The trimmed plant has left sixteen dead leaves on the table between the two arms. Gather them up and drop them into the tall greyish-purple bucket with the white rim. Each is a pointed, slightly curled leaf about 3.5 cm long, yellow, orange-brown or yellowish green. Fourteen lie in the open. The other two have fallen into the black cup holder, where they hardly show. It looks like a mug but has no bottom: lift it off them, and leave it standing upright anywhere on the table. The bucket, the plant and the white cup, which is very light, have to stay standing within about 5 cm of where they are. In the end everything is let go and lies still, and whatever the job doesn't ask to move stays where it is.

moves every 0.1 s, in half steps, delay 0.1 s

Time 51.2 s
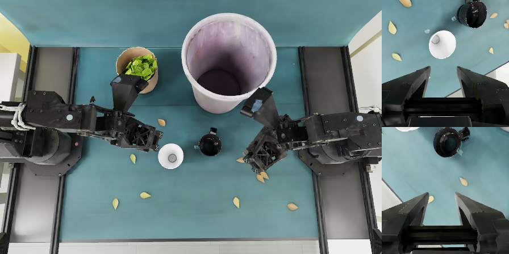C577 R536661267466594495566528570037 L470660272536593498589465472038

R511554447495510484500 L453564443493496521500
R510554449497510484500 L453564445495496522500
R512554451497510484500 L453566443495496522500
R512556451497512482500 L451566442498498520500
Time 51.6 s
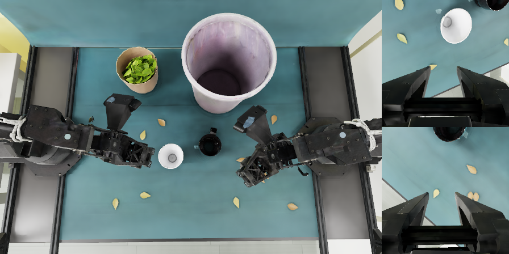C577 R536669258473596493573525563037 L463667262529596495593471477038

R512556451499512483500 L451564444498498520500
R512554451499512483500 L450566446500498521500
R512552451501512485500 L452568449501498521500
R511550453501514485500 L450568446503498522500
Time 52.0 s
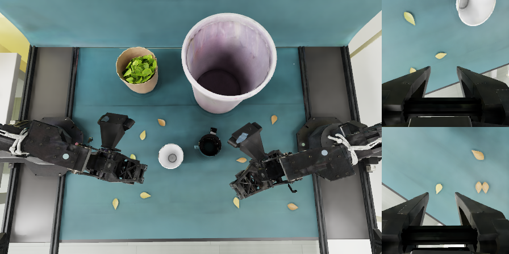C577 R537678250482598493581519555037 L456674252522597493595477479038

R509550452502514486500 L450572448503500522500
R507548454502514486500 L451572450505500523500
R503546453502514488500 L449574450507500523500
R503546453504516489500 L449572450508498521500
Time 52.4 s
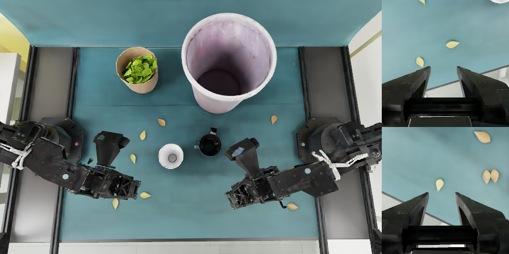C577 R537687242490599494588512546037 L449682242515599493597484480038

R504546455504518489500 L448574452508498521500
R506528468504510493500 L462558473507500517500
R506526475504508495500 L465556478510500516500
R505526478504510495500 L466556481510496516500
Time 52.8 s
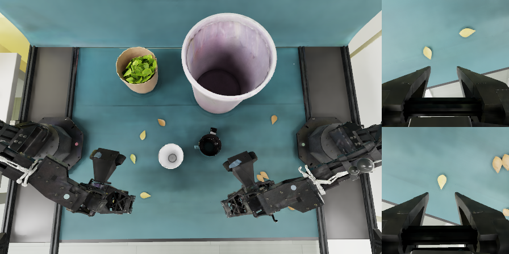C577 R537694236495600497593506537037 L444689235510599494597489480038

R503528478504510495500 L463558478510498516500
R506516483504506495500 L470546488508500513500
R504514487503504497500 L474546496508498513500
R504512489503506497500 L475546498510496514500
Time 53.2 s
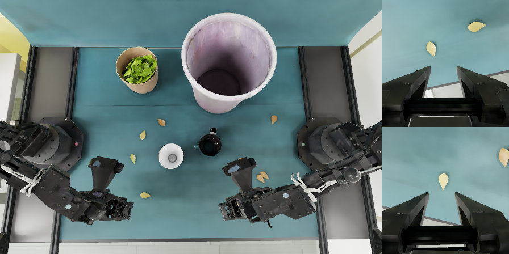C577 R537698233497600498595503531037 L442693231507600495598492480038

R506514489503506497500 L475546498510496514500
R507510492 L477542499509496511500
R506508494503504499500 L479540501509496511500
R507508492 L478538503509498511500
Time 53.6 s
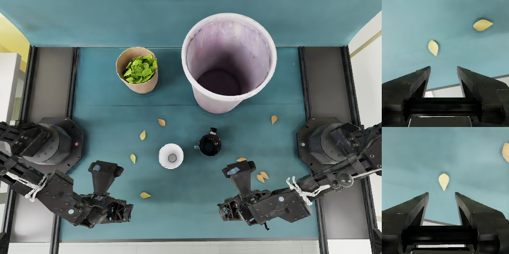C577 R537701232499600499596501527037 L440697229505600496598494483038

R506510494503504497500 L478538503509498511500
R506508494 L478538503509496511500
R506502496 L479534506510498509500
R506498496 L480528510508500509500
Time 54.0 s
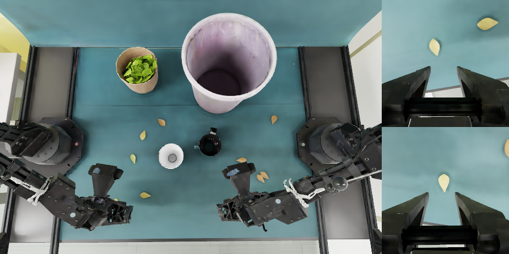C577 R537703231500600500597500525037 L440699227504600497599496484038

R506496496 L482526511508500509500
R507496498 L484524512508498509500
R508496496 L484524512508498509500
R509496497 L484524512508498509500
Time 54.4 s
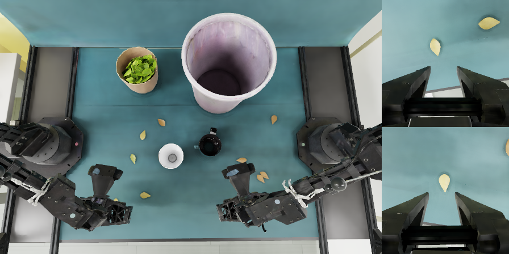C577 R537703231500600500597500525037 L439699228504600497599496484038

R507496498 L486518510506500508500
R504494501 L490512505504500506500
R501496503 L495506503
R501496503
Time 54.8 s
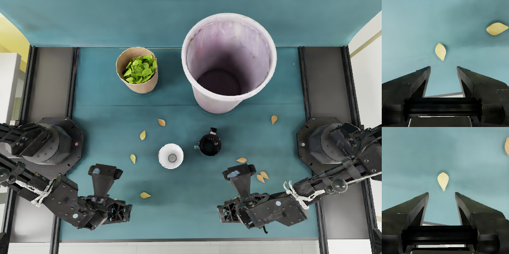C577 R537703230500600500597499525037 L438702229500600500599500484038

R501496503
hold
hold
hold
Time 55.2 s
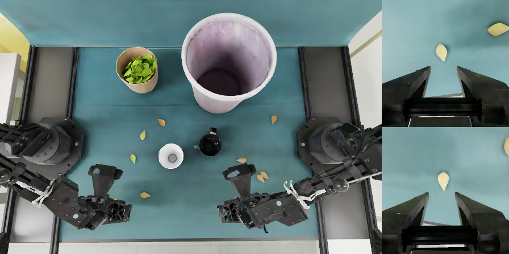C577 R537703230500600500597500526037 L437702229500600500599500484038

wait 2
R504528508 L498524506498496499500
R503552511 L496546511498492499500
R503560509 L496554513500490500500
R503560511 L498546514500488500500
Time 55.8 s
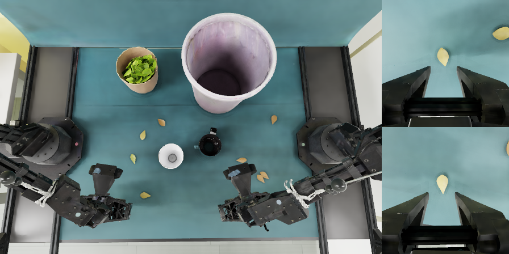C577 R538707231499600499597501526037 L436708230500600500599500486038

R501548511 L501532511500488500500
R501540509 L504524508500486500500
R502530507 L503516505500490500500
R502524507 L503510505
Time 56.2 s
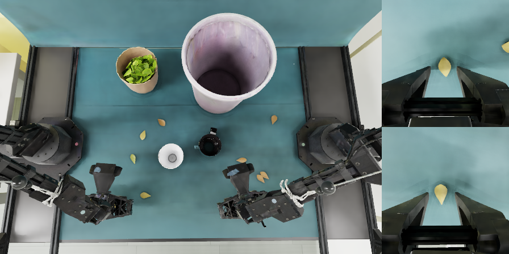C577 R538712231499600499597502526037 L436713230500600500600500493038

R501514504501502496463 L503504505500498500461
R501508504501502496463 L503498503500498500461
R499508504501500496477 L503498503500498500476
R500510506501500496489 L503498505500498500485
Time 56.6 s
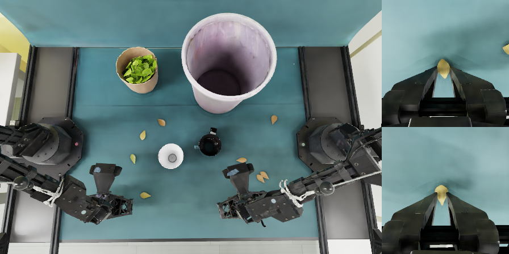C577 R538712231499600499597502526010 L436713230500600500600500493015

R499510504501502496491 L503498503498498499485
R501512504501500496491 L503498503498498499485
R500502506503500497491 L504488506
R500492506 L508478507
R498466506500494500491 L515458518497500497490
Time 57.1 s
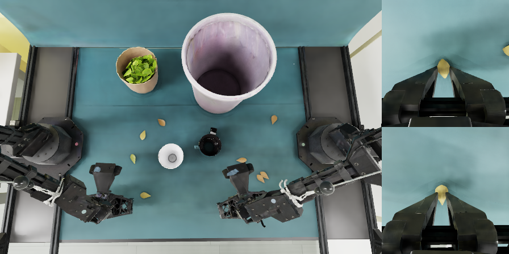C577 R538712232499600500597501526001 L436712231499600501600501494015

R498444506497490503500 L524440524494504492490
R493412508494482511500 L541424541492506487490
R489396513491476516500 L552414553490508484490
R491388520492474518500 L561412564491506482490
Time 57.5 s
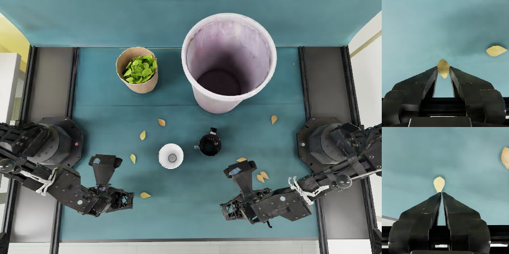C577 R539699233496600498593505537000 L440702238504600498599496490015

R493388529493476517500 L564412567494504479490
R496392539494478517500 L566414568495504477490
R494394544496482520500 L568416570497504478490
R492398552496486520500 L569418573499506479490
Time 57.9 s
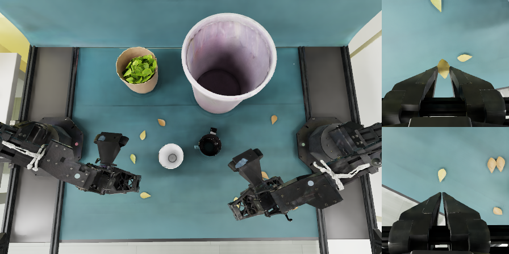C577 R539683238487599494586514548000 L449690249512599495598487488015

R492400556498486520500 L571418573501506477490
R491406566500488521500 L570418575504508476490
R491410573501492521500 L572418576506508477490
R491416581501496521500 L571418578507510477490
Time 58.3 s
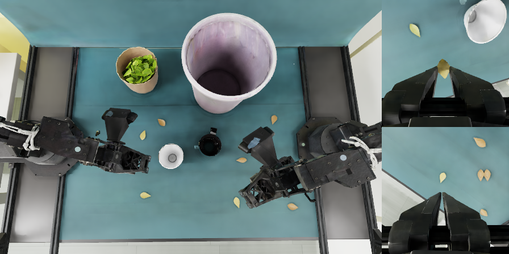C577 R540664250475596491579525556000 L461677264524597496595476482015

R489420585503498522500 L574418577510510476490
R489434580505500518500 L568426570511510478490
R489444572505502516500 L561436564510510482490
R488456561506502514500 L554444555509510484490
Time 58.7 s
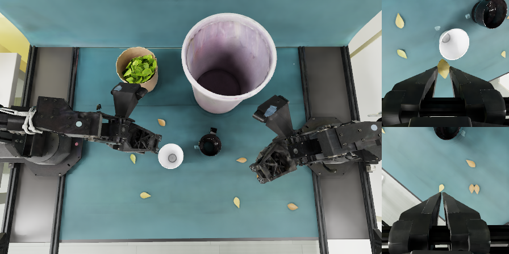C577 R541653265465593494575532558000 L471665276534594500591467474015

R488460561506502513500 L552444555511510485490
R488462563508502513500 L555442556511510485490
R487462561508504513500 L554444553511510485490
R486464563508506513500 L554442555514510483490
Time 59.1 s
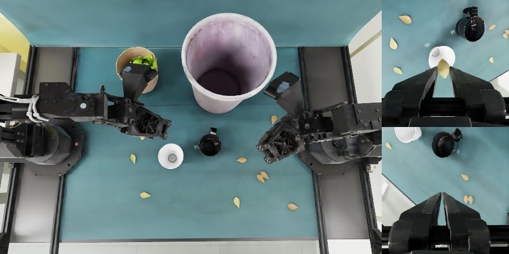C577 R541647275458591498573535558000 L478658285539592503587464467015

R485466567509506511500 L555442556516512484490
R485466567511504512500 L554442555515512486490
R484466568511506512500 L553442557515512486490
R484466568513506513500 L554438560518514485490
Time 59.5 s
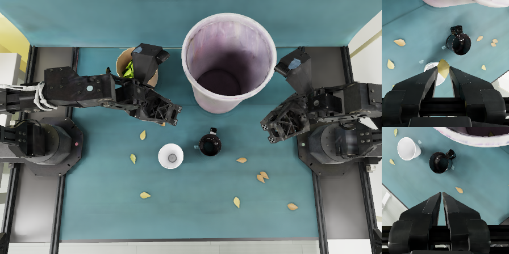C577 R541642286452588505573536558000 L486651294545589507582462458015

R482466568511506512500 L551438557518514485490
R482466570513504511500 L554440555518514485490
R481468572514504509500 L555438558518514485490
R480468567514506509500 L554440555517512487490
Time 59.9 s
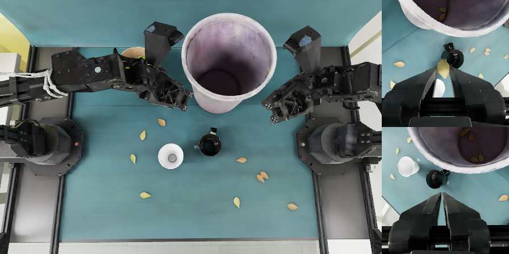C577 R541637297448584513572536559000 L494644302550586511576462447015

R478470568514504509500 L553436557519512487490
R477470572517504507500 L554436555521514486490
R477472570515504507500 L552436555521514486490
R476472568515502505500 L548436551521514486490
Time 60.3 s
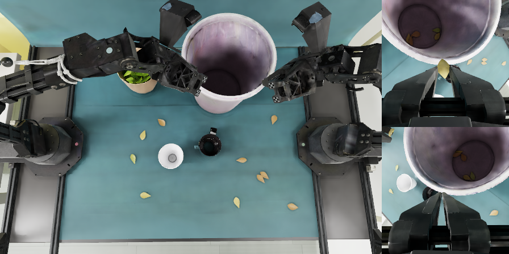C577 R540632308444580522572534560000 L503637311555582515570465438015

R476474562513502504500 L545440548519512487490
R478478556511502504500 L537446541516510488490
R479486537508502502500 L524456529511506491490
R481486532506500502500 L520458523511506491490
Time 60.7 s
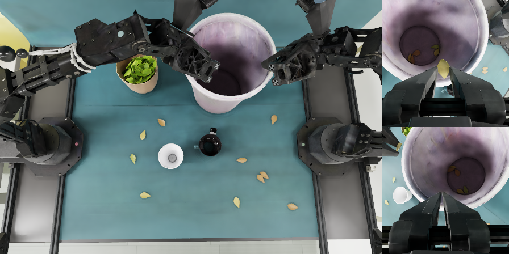C577 R539628315443578528572531562000 L508632317558580518565468431015

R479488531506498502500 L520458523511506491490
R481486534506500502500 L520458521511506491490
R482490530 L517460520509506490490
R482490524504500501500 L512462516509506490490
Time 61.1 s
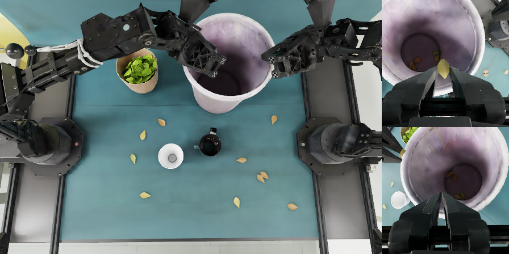C577 R538626319443576530572529563000 L512630320559578519562470428015

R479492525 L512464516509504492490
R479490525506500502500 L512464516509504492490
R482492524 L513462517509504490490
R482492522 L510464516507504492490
